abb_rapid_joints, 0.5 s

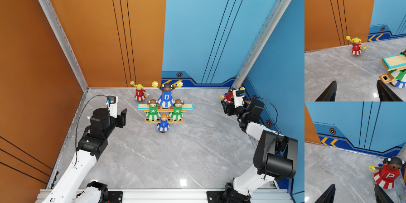R joints -21 97 53 24 -33 -14, 475 -386 178, 93 23 -28, 25 -97 4, 63. L joints -15 54 47 -12 -2 -1, 336 223 275, 92 -20 -33, -22 -98 0, 63. Camera -122 63 883, 64 0 -77, 0 -100 0
T_ROB_R: MoveAbsJ [-20.7,96.5,53.2,24.1,-32.8,-13.7], vmax, fine, tool0;
T_ROB_R: g_MoveTo 63.1;
T_ROB_L: MoveAbsJ [-14.9,54.2,46.5,-11.7,-2.2,-1.0], vmax, fine, tool0;
T_ROB_L: g_MoveTo 63.3;

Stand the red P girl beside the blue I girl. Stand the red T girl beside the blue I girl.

T_ROB_R: MoveAbsJ [-23.4,109.7,56.9,39.0,-27.2,-8.8], vmax, fine, tool0;
T_ROB_R: g_MoveTo 63.8;
T_ROB_L: MoveAbsJ [-5.5,66.6,40.4,13.3,10.9,4.4], vmax, fine, tool0;
T_ROB_L: g_MoveTo 64.3;
